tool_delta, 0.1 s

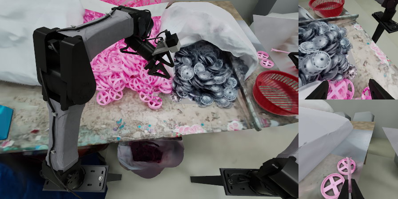R 740 435 540, -38 19 91, 93 4 38, 5. L 78 360 359, 78 56 -28, -33 -1 -94, 65. Camera 522, 0 85 53, 100 0 0

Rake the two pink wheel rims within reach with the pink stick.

R513494500502502498495 L500500500500500500501
